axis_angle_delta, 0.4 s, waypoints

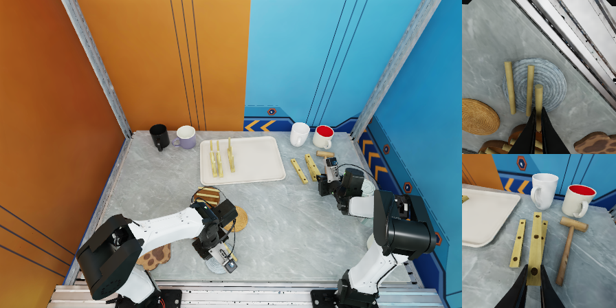R 439 -320 62, 84 21 -49, 26 -97 2, 17. L 146 108 38, -4 -8 -100, -66 75 -3, 8. Camera -129 51 874, 65 0 -76, 0 -100 0

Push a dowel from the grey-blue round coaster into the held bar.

right position: -9.1 9.0 2.5; rotation: 0.15 0.45 0.88 3.7; gripper: 0.0
left position: 7.3 -5.4 5.1; rotation: -0.76 0.43 0.49 28.7; gripper: 0.0
